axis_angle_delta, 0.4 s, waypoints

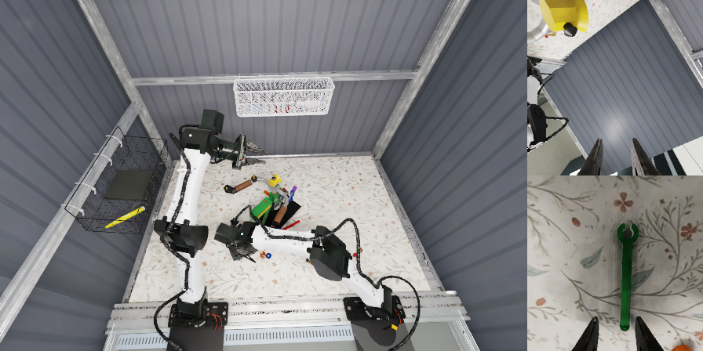R 214 157 25, 22 12 -97, 38 -92 -3, 33. L 370 66 397, 4 -93 -36, 84 -16 53, 26. Camera -118 74 898, 64 -1 -77, -3 -100 -1

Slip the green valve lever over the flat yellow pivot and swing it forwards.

right position: 0.4 -0.6 -0.9; rotation: -0.82 -0.51 -0.25 1.9; gripper: 3.2
left position: 0.0 0.0 0.0; rotation: -0.10 0.89 0.44 0.1; gripper: 2.5
